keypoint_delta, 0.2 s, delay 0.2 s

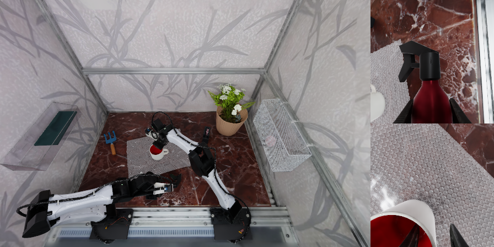R -177 869 518, -38 90 20, 47 1 88, 39. L -114 822 238, 56 77 30, 3 34 -94, 44. Camera 939, 0 78 62, 100 0 0

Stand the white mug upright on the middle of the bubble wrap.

R502487503498501497503501505 L532551498504475558505504475
